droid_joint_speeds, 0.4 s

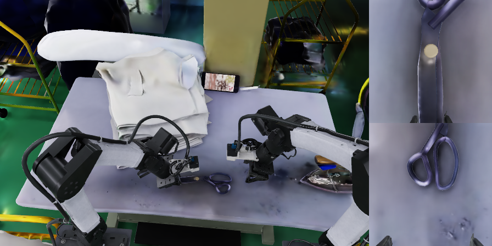R joints 34 91 63 -49 -18 -55, 237 -117 99, 0 38 -92, 100 2 1, 65. L joints -38 90 40 -16 16 39, 229 107 30, 16 -45 -88, -98 -20 -7, 20. Camera -297 34 948, 65 6 -76, 8 -100 -1

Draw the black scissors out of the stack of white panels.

[0.00, 0.00, 0.00, 0.01, -0.01, -0.01, 0.28, 0.06, 0.11, 0.02, 0.03, 0.07, 0.18, 1.00]
